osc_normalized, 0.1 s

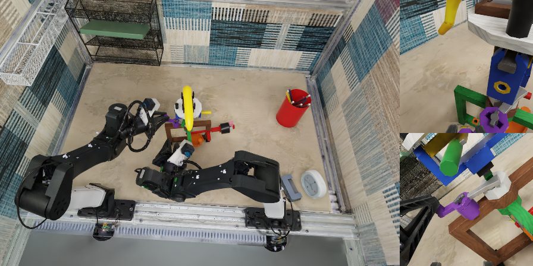R 209 78 160, 99 2 -15, -8 -78 -62, 31. L 310 115 181, 58 -78 -25, -80 -59 -1, 13. Camera -184 -28 946, 49 1 -87, 6 -100 2

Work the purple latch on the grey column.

[0.000, 0.000, 0.000, 0.000, 0.000, 0.000, 0.33, 0.000, 0.000, 0.000, 0.000, -0.002, -0.033, 1.00]
